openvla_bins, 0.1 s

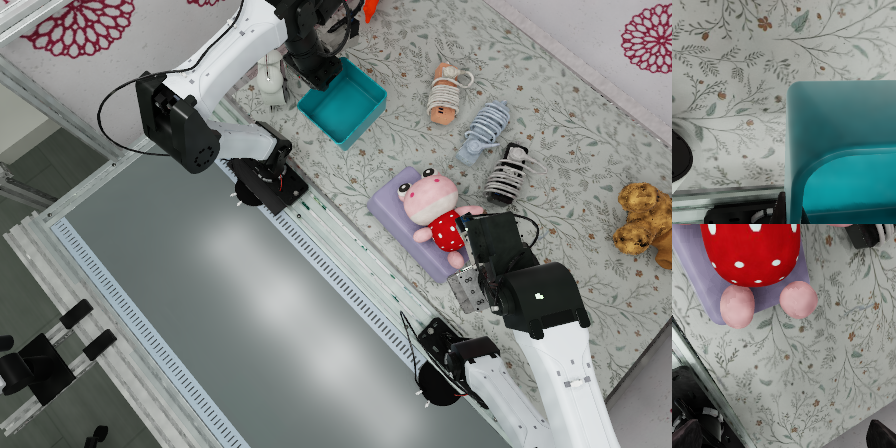R 274 90 669, 28 2 96, 86 -46 -24, 91. L -26 -287 784, 23 19 95, 68 67 -30, 3. Camera 863, 0 -25 -97

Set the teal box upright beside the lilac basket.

128 128 128 128 128 128 255 132 133 135 125 123 131 0
